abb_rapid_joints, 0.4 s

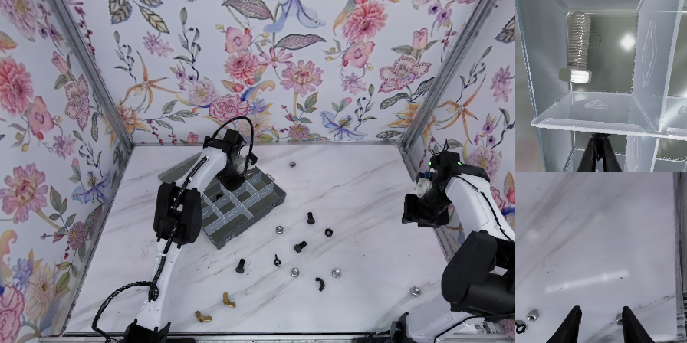R joints -18 93 78 -67 -2 -3, 303 -396 138, 13 0 -99, -26 -97 -3, 41. L joints -19 146 132 -64 0 30, 512 133 37, 21 -6 -98, -74 -66 -12, 9. Camera -124 40 870, 64 0 -76, -1 -100 -1
T_ROB_R: MoveAbsJ [-17.8,93.3,78.1,-67.2,-1.7,-3.2], vmax, fine, tool0;
T_ROB_R: g_MoveTo 40.6;
T_ROB_L: MoveAbsJ [-18.8,145.7,131.6,-64.1,0.1,30.3], vmax, fine, tool0;
T_ROB_L: g_MoveTo 9.5;

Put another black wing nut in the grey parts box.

T_ROB_R: g_MoveTo 39.9;
T_ROB_L: MoveAbsJ [-18.7,144.8,132.5,-63.2,0.2,31.1], vmax, fine, tool0;
T_ROB_L: g_MoveTo 0.0;
